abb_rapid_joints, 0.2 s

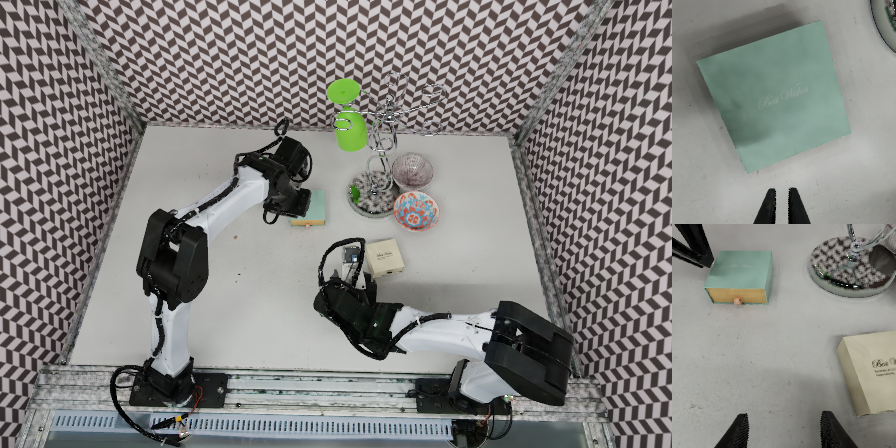R joints 67 84 38 -2 45 42, 242 -48 97, 83 14 -55, 14 -99 -5, 42. L joints -28 119 99 -53 4 -14, 409 74 86, 21 -20 -96, -26 -95 14, 9. Camera -108 -13 962, 48 -1 -88, 2 -100 2
T_ROB_R: MoveAbsJ [66.7,84.5,37.8,-2.1,45.0,42.3], vmax, fine, tool0;
T_ROB_R: g_MoveTo 42.3;
T_ROB_L: MoveAbsJ [-28.1,119.1,98.9,-52.6,3.9,-14.2], vmax, fine, tool0;
T_ROB_L: g_MoveTo 9.2;

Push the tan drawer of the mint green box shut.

T_ROB_R: MoveAbsJ [68.3,73.0,31.2,-11.7,42.7,43.9], vmax, fine, tool0;
T_ROB_R: g_MoveTo 42.1;
T_ROB_L: MoveAbsJ [-30.6,113.1,91.9,-46.5,5.5,-9.3], vmax, fine, tool0;
T_ROB_L: g_MoveTo 8.9;
